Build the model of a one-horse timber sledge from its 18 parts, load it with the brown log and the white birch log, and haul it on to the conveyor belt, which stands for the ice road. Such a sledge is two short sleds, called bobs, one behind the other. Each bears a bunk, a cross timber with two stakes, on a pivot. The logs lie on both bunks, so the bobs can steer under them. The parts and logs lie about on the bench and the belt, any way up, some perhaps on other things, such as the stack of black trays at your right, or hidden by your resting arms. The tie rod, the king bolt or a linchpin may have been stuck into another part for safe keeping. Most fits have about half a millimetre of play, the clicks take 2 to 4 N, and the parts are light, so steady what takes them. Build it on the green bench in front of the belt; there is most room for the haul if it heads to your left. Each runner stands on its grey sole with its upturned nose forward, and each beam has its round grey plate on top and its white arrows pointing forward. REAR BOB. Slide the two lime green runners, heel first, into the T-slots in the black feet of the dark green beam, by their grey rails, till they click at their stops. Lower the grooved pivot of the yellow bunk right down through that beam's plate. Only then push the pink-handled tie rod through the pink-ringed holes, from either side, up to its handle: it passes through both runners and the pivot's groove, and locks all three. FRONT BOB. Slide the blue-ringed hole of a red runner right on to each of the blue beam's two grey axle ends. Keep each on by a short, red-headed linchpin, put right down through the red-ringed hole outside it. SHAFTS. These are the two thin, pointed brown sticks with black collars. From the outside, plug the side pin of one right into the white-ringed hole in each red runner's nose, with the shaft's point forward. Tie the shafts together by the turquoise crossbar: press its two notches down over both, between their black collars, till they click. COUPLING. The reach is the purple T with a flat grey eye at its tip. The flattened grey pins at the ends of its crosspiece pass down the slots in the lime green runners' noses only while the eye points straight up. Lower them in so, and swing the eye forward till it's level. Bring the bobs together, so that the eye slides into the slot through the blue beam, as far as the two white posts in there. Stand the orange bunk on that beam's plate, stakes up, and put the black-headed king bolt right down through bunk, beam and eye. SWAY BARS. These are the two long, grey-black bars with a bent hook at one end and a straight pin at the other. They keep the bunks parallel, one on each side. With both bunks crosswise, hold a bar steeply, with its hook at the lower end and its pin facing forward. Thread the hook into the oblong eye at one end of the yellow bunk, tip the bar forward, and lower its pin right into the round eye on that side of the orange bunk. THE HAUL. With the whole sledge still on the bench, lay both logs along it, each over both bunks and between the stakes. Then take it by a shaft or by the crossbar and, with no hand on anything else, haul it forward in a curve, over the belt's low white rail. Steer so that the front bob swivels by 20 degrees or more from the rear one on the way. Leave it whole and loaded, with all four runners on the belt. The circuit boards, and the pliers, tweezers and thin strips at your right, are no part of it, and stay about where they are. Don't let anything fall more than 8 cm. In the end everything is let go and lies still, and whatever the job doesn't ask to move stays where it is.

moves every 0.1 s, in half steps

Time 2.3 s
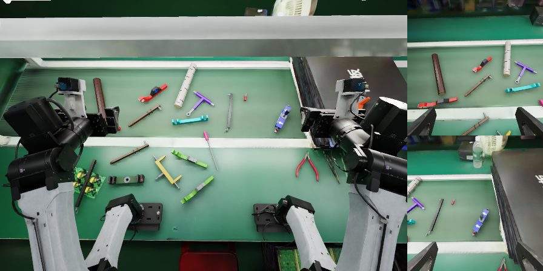C567 R581620319502556583600498498095 L424617322502556583600499498095

R475506487498484504460 L497520488492488490463
R451514474498468508460 L495540476483476483463
R430520463496452510468 L490558466475466475480
R416526458497444512489 L490568460471460471500
R408522454497438514494 L488566456473456469500
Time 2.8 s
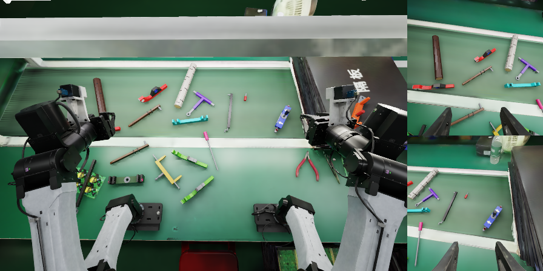C567 R573623315484558580598503517045 L423625319497565576598489513058

R406524454497436514500 L488568454471456469500
R406522452497436516500 L486568455471454469500
R406524450497436516500 L488568454471454469500
R406524448497436516500 L490568452471454469500
R406522446499438518500 L492570452469454467500
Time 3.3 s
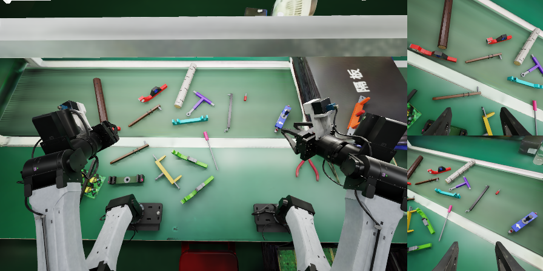C567 R558626307454556569586509550045 L421637311492578562588476541058

R406520448499436518500 L492568452469456467500
R410518448499438518500 L492566452471454467500
R414514450499440518500 L492568450471454469500
R416514450499442518500 L492568452469456469500
R418512450499444520500 L492568452469456469500
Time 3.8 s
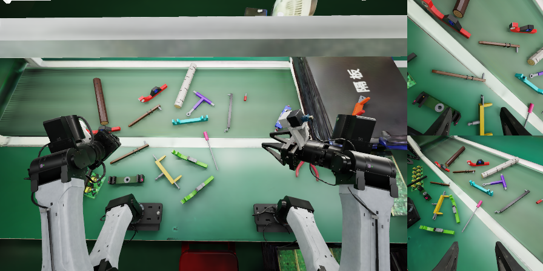C567 R542630299429552547562515577045 L420648304494588547569470566058

R420512452499444520500 L494566452469458469500
R420512452497446520500 L498566452469460469500
R422512453497446520500 L500564454471460469500
R422510453499446520500 L500562454471460467500
R424506457501448520500 L500562454473460467500
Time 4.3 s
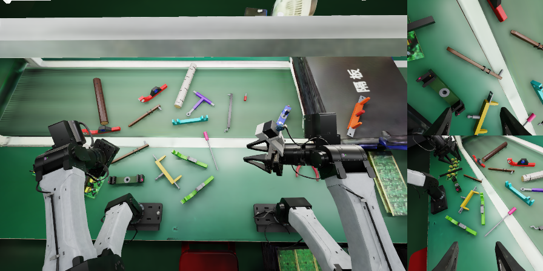C567 R526634291413547517530522593045 L417660297499595530544473586058

R426510453497448518500 L502560456473460467500
R430514451493450516500 L504560456473462467500
R454508464495466512500 L504560456473462467500
R475500479496482510500 L504558456473462469500
R492494490498492510500 L504554458475464471500
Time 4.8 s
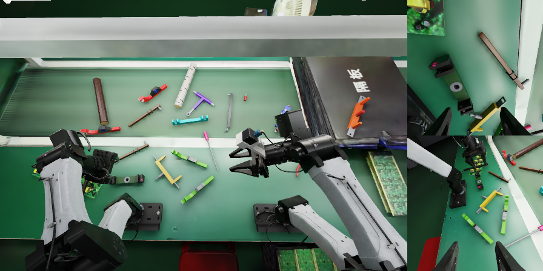C567 R516638285410544494507526596045 L415673289512598514517484597058

R496490490498494510500 L504548466477468475500
R496492490496496508500 L505538472481472479500
R495492488496496506500 L507524480487482485500
R498496490496496506500 L509518480489484484500
R500496494 L511516479489486484500
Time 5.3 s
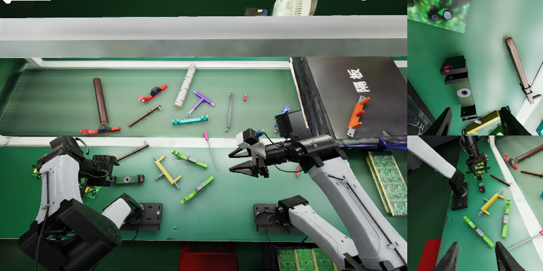C567 R516637285409541493504526597045 L414679286518598508502491600058

R500498494 L513520475487486485500
R500500496 L513518475487488485500
L513516477487488485500
L513516477487488485500
L515516477487488485500
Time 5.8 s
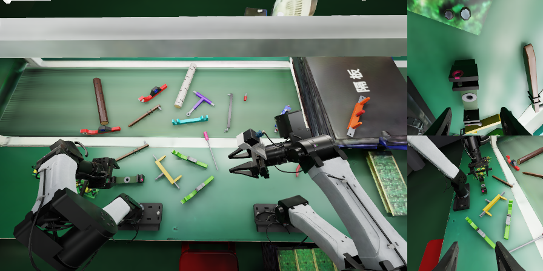C567 R515637284409540492503527596045 L413682284523597505495496600058

L515510479489492486500
L515506483492494490500
L515502487494496492500
L515502487494496492500
L515500485494496492500
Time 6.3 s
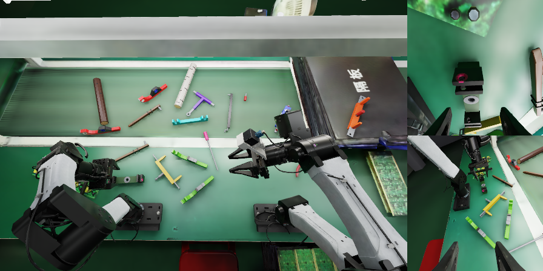C567 R515637284409540491503527596045 L413683283524597504493498600058

L515500485494498490500
L515500487494498492500
L513500487494498492500
L512500489496498494500
L508500494
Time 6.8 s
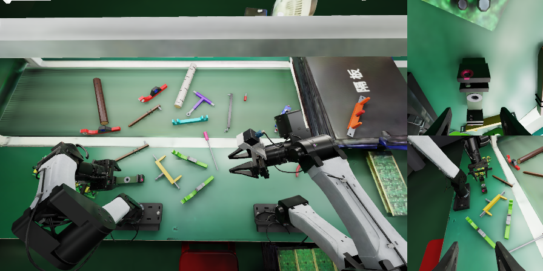C567 R515637284409540491503527596045 L415683282527596502492500600058

L504500496
hold
hold
hold
hold
L496516506502500502487
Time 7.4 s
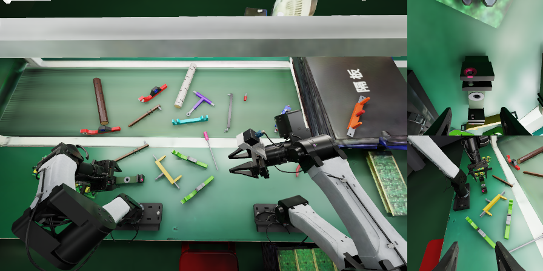C567 R515637284409540491503527596045 L415684281528596501492501600055

L493530512504500506487
L489538517506500508493
L485526521508500510500
L485522519508502508500
L491520514506502506500
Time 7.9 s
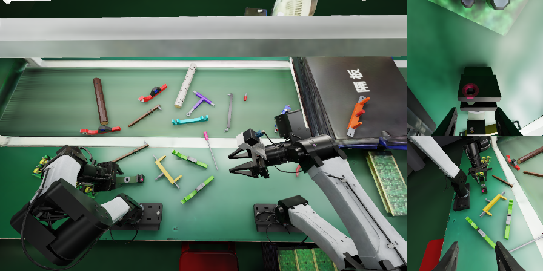C567 R515637284409540491503527596045 L415689281528596502490501600046

L496522510
L496520510
L496518510504502504500
L498518510
L500518508502504502500
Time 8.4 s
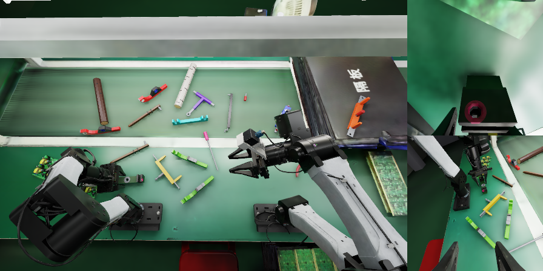C567 R516637284409540491503527596045 L416692281529596501490502599046

L498512508
L494508510
L495504512504502504500
L494502510504502504500
L494502510504502504500
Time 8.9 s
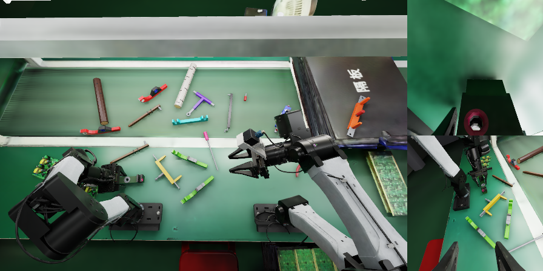C567 R516637284409540492503527596045 L417693281529596501490502599046

L494502510504502504500
L496502508
L498502506
hold
hold
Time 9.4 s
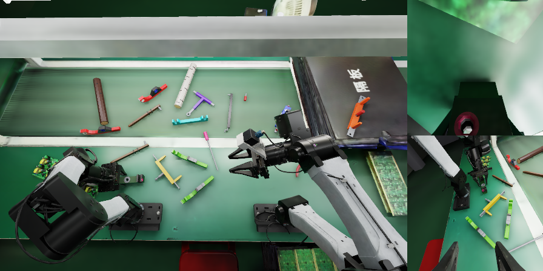C567 R516637284409540492503527596045 L416694282528596502491501600046

hold
hold
hold
L500498500500502500460
L500498500500502500460
L500498500500502500474
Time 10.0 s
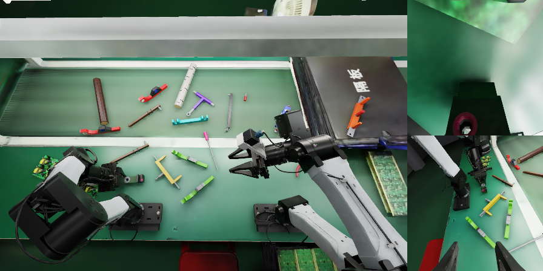C567 R516637284409540492503527596045 L416694282528596502491501600027

L500498500500500500474
L500498500500500500474
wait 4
R500502500502502498500 L493476518502498500490
L486454539504496502490
L484456539504496502490
L488466555508500500490
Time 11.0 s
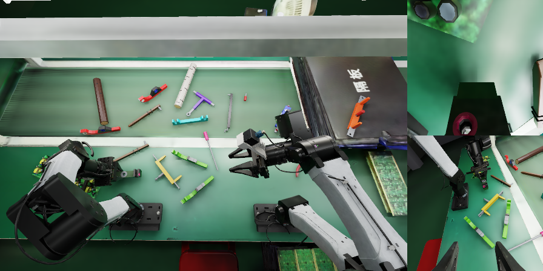C567 R516637284409541493504525597045 L414689287526597505492497600027

R500504498 L497482560508506496490
R500504496 L499486572510510496490
L515480569520516497490
L531472561530520501490
L548466550538524504490
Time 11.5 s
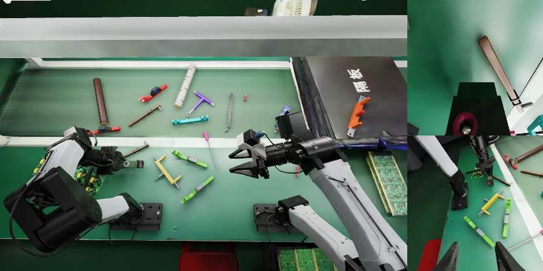C567 R516637284409541494505526596045 L418685298528596510504488599027

L554462542542526506490
L562464533542528504490
L561466531542528502490
L559466531542528504490
L560466533544528504490
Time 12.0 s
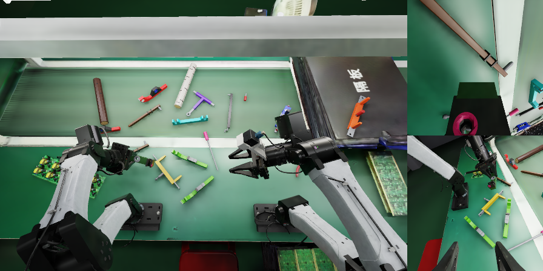C567 R516637284409541493504526596045 L431678302528592528525465590027

L560464535544528504490
L560462539546528504490
L560458541548528504490
L560456543548528504490
L560452545550528504490
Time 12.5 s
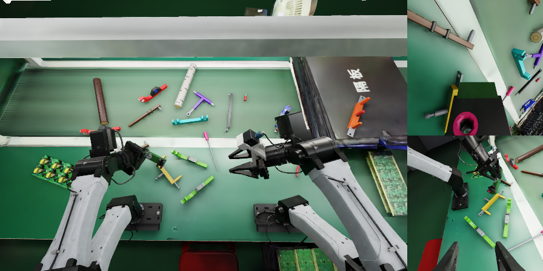C567 R516637284409541493504526596045 L444671305534584543545445571027

L560450547550528504490
L560448547552526504490
L560446549554526504490
L560442549556526503490
L562438551558526503490
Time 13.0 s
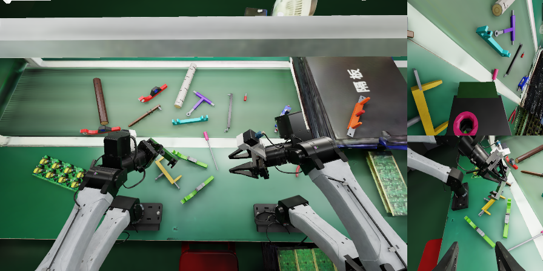C567 R516637284409541493504526596045 L459665307545572553559432543027

L564434551560526503490
L566432549560526503490
L566430547562528501490
L566426543562528499490
L564426535562530497490
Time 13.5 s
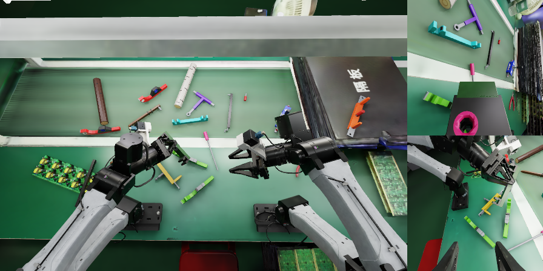C567 R516637284409541493504526596045 L472658310557558559566425510027

L563426527562530493490
L561424519564532491490
L561422511563532487490
L560418499563534485490
L560414489563536481490
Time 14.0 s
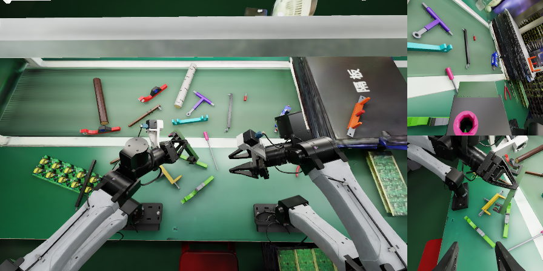C567 R516637284409541493504526596045 L483653309570542558563425478027

L555412482563538479490
L553412476565538477490
L551408470565538475490
L550406464567538475490
L546404462567538473490
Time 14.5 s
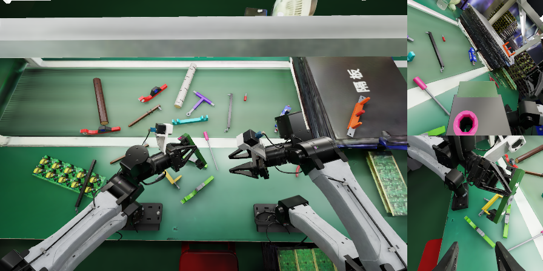C567 R516637284409541493504526596045 L492646302585522548548430448027

L544404458567538473490
L542408456567538471490
L542412452567538473490
L538414450565538471490
L534412450565536471490
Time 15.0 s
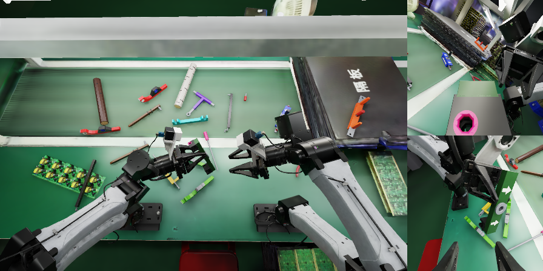C567 R516637284409541493504526596045 L500641294595505530527441424027

L522420461555526474490
L518426461553524476490
L514430463549522476490
L516440465545522478490
L511444471539518480490
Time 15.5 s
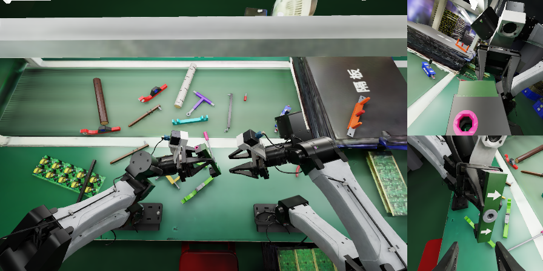C567 R516637284409541493504526596045 L505637289599495515511453413027

L511446475537514480490
L511448481533512483490
L513454483529512485490
L513456487529510485490
L516452489529510483490
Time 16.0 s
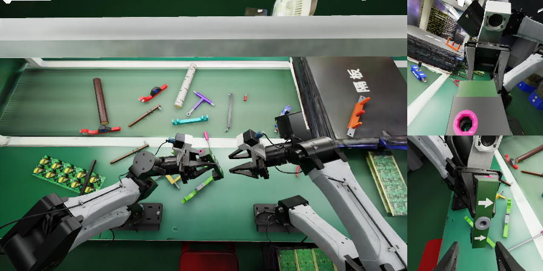C567 R516637284409541493504526596045 L508637286600493506503458409027

L510452492527506483490
L506452496525504483490
L500450498523502483490
L500452498521500485490
L500454500521500485490
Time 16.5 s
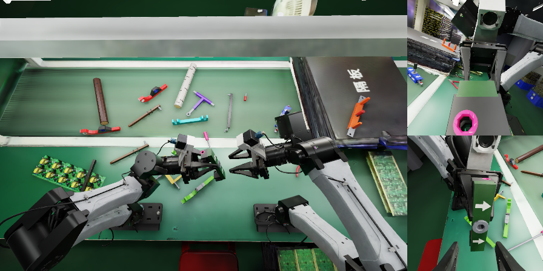C567 R516637284409541493504526596045 L509636285600492503500460408027

L500456500519500485490
L500460500517500487490
L498472498514500489490
L498484500508500494490
L498492500
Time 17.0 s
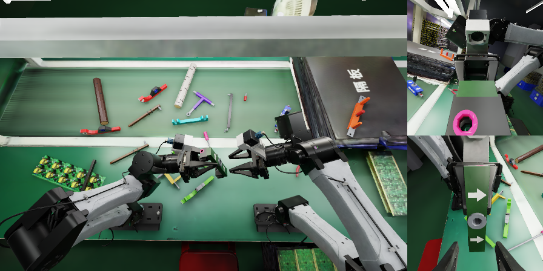C567 R516637284409541493504526596045 L509631285599486502497468405027

hold
hold
hold
hold
R486500511502504500500
R475500517504508500500
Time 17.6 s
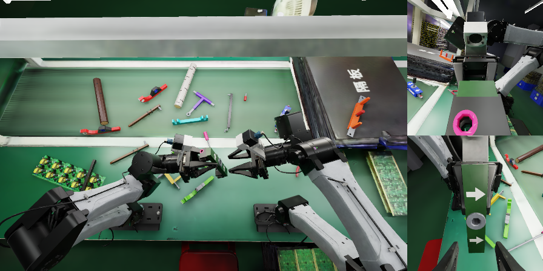C567 R515638284409541493504526596045 L509630285599485502497469405027

R471500521506510500500
R473498519506508502500
R477500517504506502500
R480502511
R482502507
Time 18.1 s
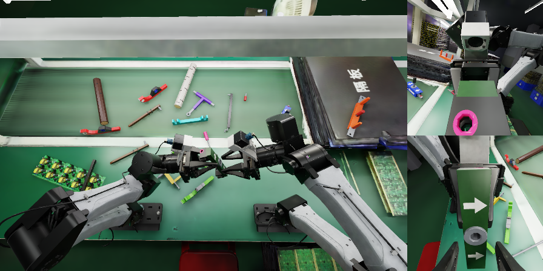C567 R510639284409541494505526596045 L509630285599485502497469405027

R484500505504502502500
R484500503
R486502503504500500500
R490502504
R494498508
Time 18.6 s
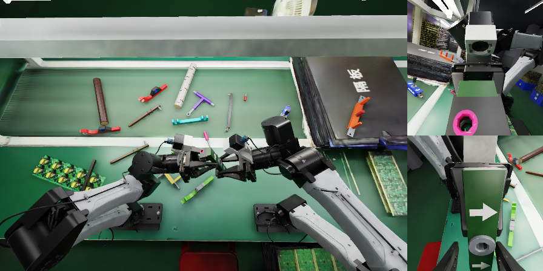C567 R508640282409541493504526597045 L509630285599486502497468405027

R496498510
R496498508
R496498508
R498498508
R498500506
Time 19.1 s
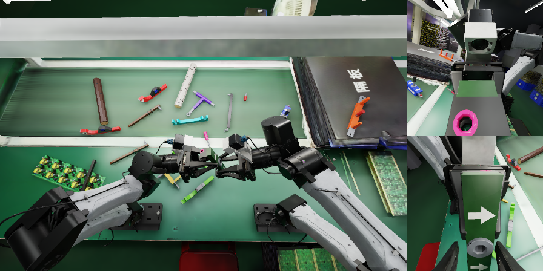C567 R507640283409541494505525597045 L509631285599486502497468405027

R500500504
hold
hold
hold
R500500502500500500460
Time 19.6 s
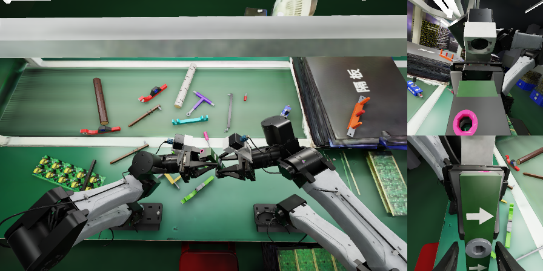C567 R507640283409541494505524597035 L509631285599486502497468405027

R500500502500500500460
R500500500500500500476
R500500500498500500476
R500500500500500500476
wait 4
L500500494500502500514
L500498490502506500512
L488500491502504500510
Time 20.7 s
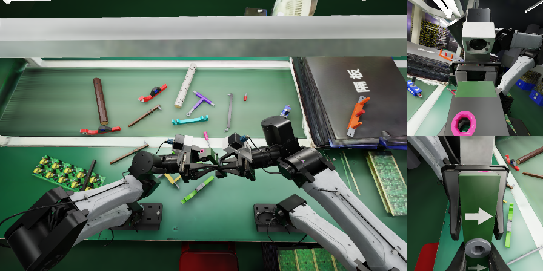C567 R507640283409541494505524597026 L509631284599486501496468405038

L478502493
L470502493
L474506493
L478512493
L480514493
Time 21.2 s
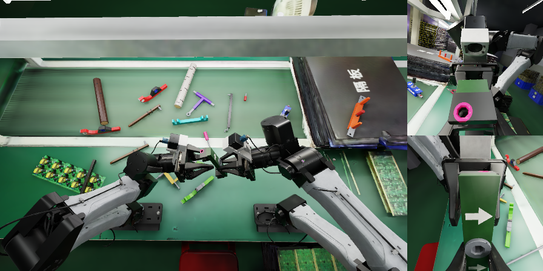C567 R507640284409542494505524597026 L505630284599485500495469405038

L478514497498498502500
L476516497
L476514497498496500500
L480516497
L486512495
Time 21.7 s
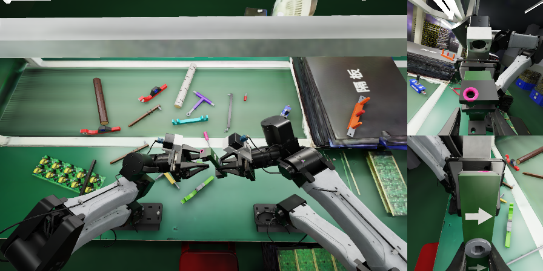C567 R507640283409541494505524597026 L502631285599486502497468405038

L492508494
L492508494
L492508494
L494510494
L494506496
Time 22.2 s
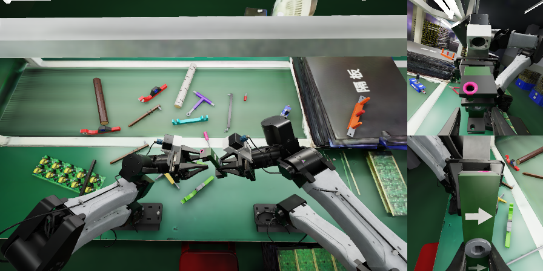C567 R507640283409541494505524597026 L502632285599486502497468405038

L496502496
hold
hold
hold
hold
L494512508484494507508
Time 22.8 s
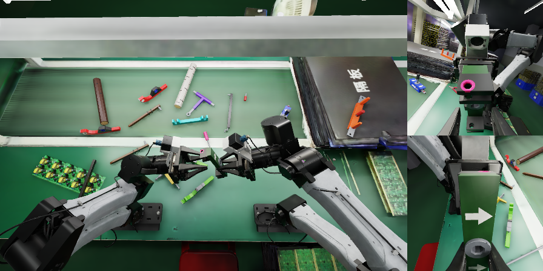C567 R507640283409541494505524597026 L501632284599485502497468405039

L489522515470486509508
L485534521457482514505
L483550529445478518500
L486562535437476521500
L484566535433474523500
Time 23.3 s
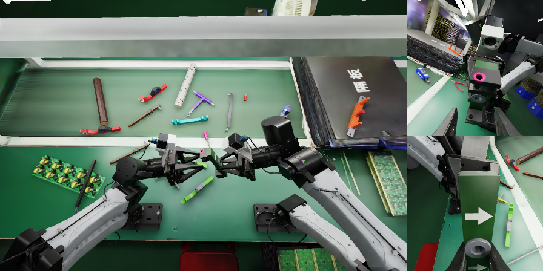C567 R507640283409541494505524597026 L498633286599491513507451413045

L483570533433474523500
L481570533433474523500
L479568533433474523500
L479564533433474523500
L479554529437474521500
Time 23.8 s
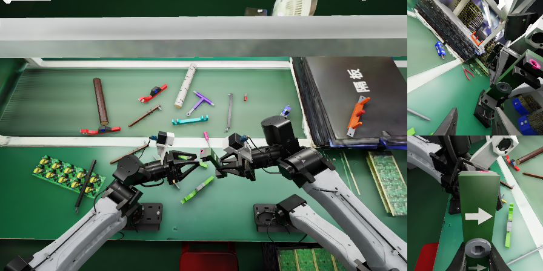C567 R507640283409541494505524597026 L494643290596509527524426437045

L477546525441474519500
L475544523441474519500
L475542521443474519500
L477536519445476518500
L477534517447476516500
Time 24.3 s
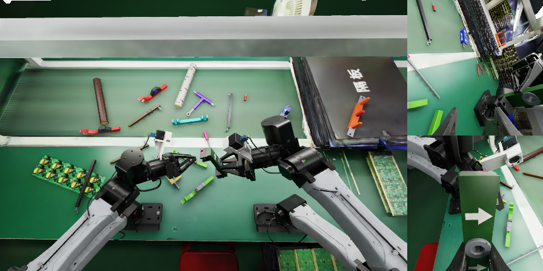C567 R507640283409541494505524597026 L490650294590528534539413469045

L475534517449476516500
L475536515449476516500
L475534515449478516500
L477530513449478516500
L477528513451478514500
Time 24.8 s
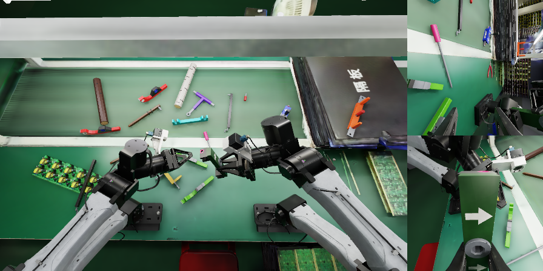C567 R507640283409541494505524597026 L485657297582547534549413502045

L476528511451478514500
L474528511451478514500
L476528511451478516500
L476528509451478516500
L476528507451480516500
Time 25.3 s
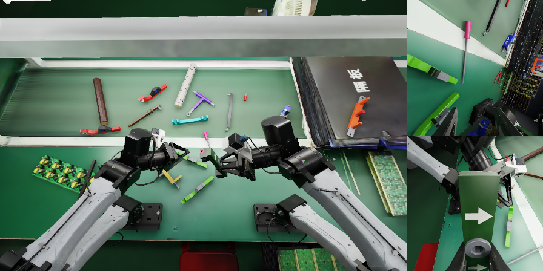C567 R507640283409541494505524597026 L482663300573563528553423534045

L474528507451478516500
L474528507451478516500
L474528505451478516500
L472526505451478516500
L472528503449478516500
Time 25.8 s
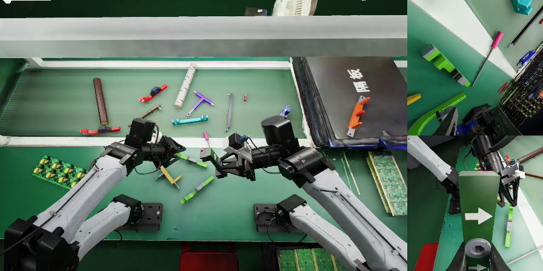C567 R507640283409541494505524597026 L477669303564575516553442562045

L472528499449480516500
L474528497447480516500
L474528495447480516500
L474528495447478516500
L472528493445478516500
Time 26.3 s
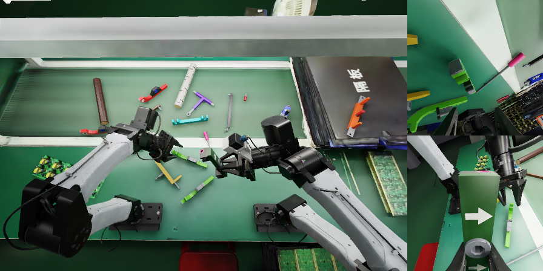C567 R507640283409541494505524597026 L474674306557582503548463580045

L474526491445478516500
L473522489447480516500
L479516483457486514500
L481512483464490512500
L485510485468492509500
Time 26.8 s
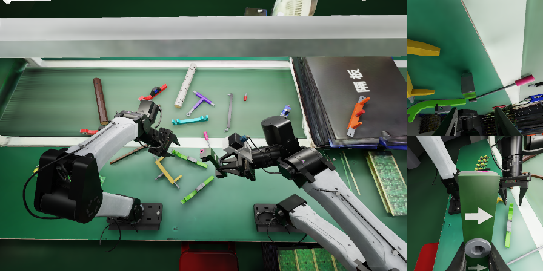C567 R507640283409541494505524597026 L471679309552585490541486590045

L485510489470492509500
L486510493472492509500
L486510491472492509500
L489506486476494507500
L491502482478496507500
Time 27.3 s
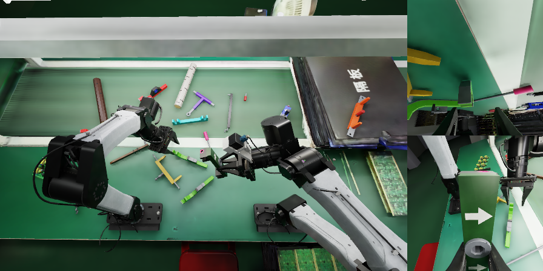C567 R507640283409541494505524597026 L469681311551585485537495593045

L491500478482498507500
L493498478484498507500
L493500478484498505500
L493500478484498505500
L493500480486500505500
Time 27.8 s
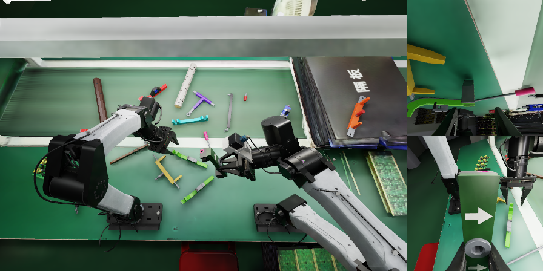C567 R507640283409541494505524597026 L469681310550585482536498593045

L495500484488500505500
L495498488492500502500
L498498492
L500500496
hold
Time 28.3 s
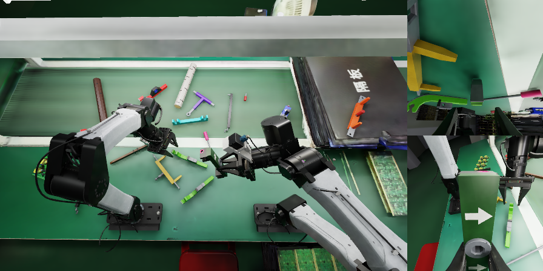C567 R507640283409541494505524597026 L468681308549585478536503593045

hold
hold
L506516506504500500489
L510528510506498500489
L515538511508498500493
